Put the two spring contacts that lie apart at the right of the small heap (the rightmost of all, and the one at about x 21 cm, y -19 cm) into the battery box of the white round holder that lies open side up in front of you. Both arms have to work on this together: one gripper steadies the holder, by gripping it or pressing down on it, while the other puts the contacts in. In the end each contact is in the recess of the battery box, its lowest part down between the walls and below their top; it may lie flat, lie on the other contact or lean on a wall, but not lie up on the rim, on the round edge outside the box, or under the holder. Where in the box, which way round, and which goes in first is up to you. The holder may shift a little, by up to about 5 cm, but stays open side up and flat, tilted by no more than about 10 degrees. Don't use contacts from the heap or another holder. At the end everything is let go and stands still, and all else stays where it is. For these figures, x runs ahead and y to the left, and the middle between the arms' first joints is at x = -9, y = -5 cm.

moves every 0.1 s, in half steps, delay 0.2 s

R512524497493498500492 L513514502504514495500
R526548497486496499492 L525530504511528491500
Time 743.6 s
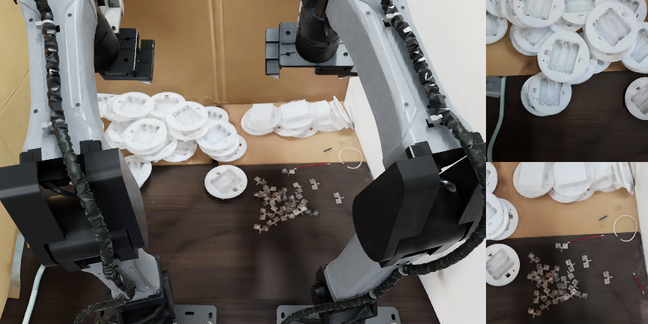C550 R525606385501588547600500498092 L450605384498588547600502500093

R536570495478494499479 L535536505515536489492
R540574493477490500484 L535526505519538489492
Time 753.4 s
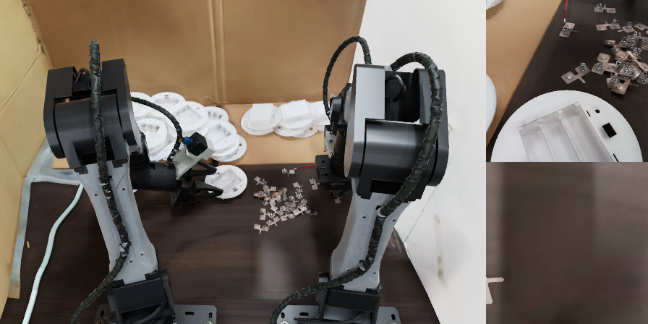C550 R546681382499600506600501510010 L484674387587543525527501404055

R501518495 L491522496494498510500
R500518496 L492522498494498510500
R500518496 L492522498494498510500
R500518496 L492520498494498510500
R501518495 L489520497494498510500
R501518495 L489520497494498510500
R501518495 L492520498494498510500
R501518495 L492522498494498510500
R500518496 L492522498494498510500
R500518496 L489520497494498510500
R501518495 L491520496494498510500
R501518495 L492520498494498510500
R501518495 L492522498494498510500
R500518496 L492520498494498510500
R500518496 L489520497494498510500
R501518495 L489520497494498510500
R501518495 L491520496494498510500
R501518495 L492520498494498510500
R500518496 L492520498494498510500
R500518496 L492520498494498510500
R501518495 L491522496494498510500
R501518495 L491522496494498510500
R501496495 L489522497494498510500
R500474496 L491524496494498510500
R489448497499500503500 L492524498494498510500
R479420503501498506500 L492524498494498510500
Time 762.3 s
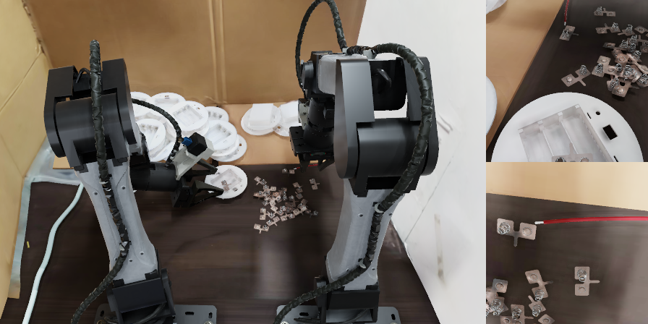C550 R533669389495600505599504514033 L484674387588541525527501404055

R515504505501502495500 L491522496493498511500
R514502504501502495500 L491522496495500512500
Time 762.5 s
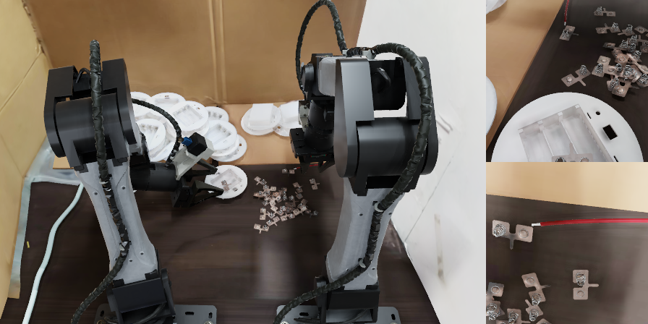C550 R533670389495600505599504514033 L484674387588541525527501404055

R514502501501500495500 L491522496495500512500
R514502501501500495500 L491522496494498513500
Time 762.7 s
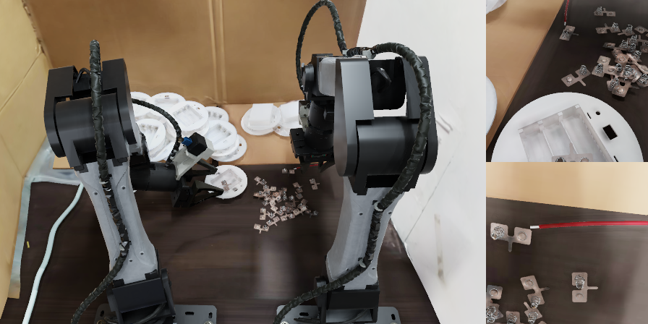C550 R533670389495600505599504514033 L484674387588541525527501404055

R514502501501502495500 L491522496493498511500
R514500501501502495500 L491522496493498511500
R514500501501502495500 L491522496495500512500
R514500501501502495500 L491522496495500512500
R514500501501502495500 L491522496493498511500
R514500501501502495500 L491522496493498511500
R512500500 L491522496493498511500
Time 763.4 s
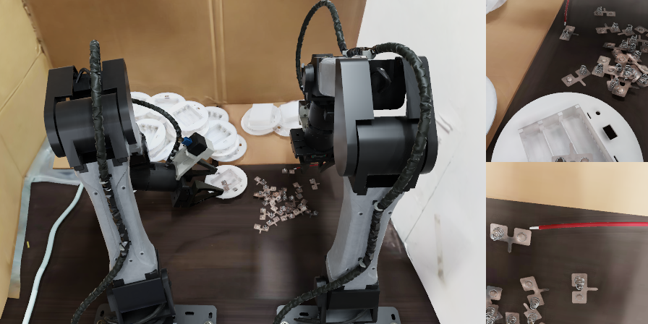C550 R533670389496600505599503513033 L484674387588541525527501404055

R507500500 L491522496495500512500
R504498502 L493522495495500512500
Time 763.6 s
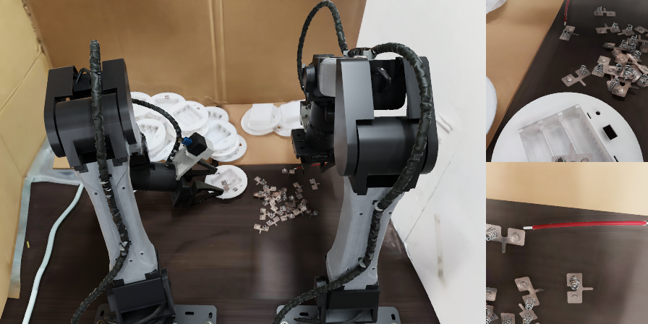C550 R534671389497600505599502513033 L484674387588541525527501404055

L491522496493498511500
L491522496493498511500
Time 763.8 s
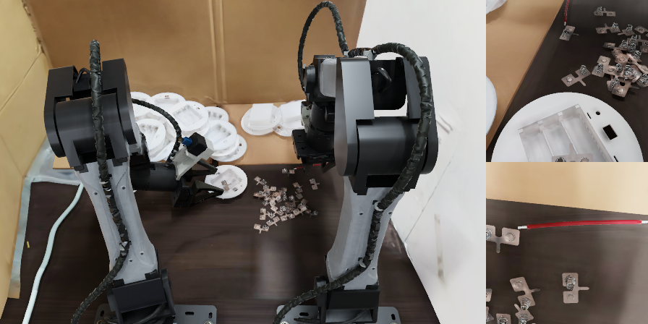C550 R534671389498600505599502513033 L484674387588541525527501404055

L491522496493498511500
L491522496495500512500
L491522496495500512500
L491522496493498511500
R500516504500496500500 L491522496493498511500
R501532509500494500500 L491522496493498511500
R500534507500494500500 L491522496495500512500
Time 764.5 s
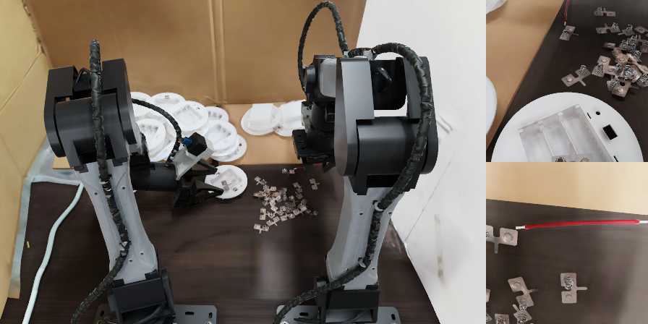C550 R535671389498600506599501513033 L484674387588541525527501404055

R499540503 L491522496495500512500
R499536503 L491522496493498511500
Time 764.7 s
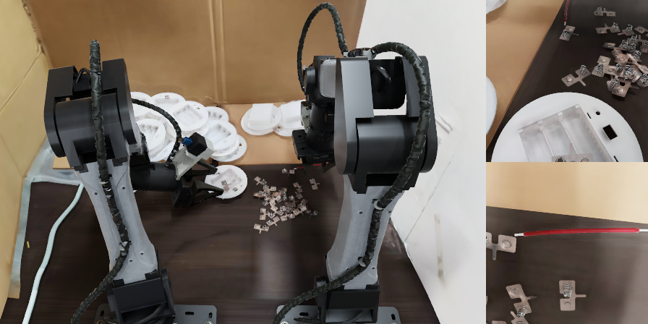C550 R535673390498600505599501515033 L484674387588541525527501404055

R498534504500496500500 L491522496493498511500
R498532504 L491522496493498511500
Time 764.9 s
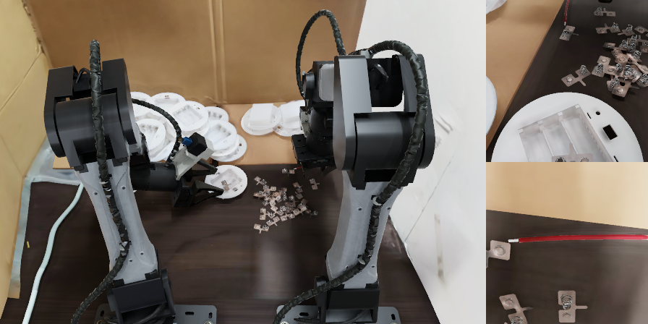C550 R535676390498600505599501516033 L484674387588541525527501404055

R499528503 L491522496495500512500
R498524501 L491522496495500512500
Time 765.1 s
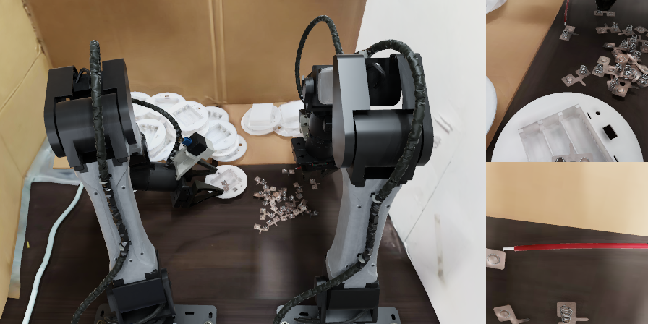C550 R535678390498600505599501516033 L484674387588541525527501404055

R497522499 L491522496493498511500
R499522498 L491522496493498511500
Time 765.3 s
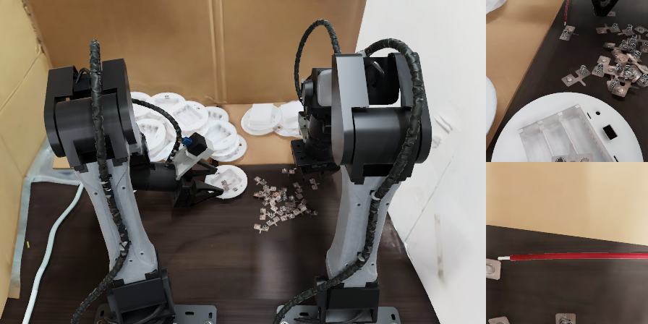C550 R535680391498600506599501517033 L484674387588541525527501404055

R499520498 L491522496493498511500
R498520497 L491522496495500512500
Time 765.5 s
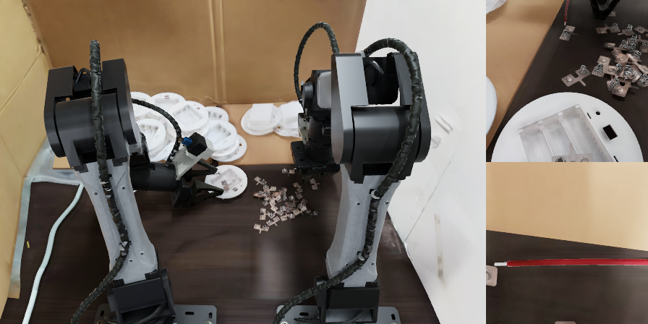C550 R535680391498600506599501517033 L484674387588541525527501404055

R500518496497500499495 L491522496495500512500
R499518494497500499495 L491522496493498511500
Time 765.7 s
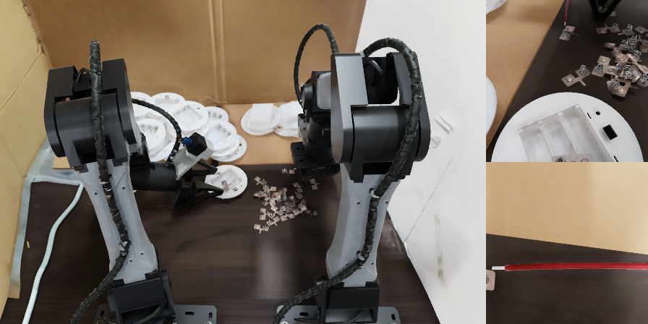C550 R535681391498600506599501517033 L484674387588541525527501404055

R499518494497500499494 L491522496493498511500
R498518492496500500494 L491522496493498511500
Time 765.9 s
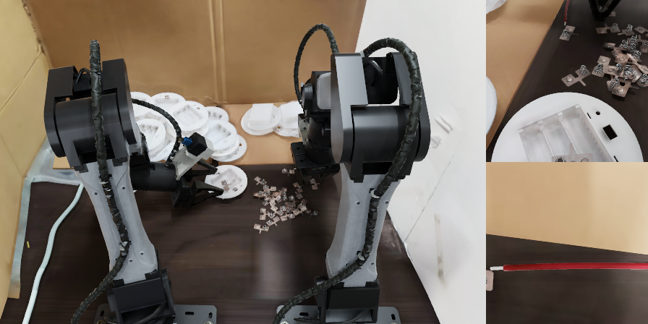C550 R535681391498600506599501517029 L484674387588541525527501404055

R498518492496500500494 L491522496495500512500
R497518490496500500494 L491522496495500512500
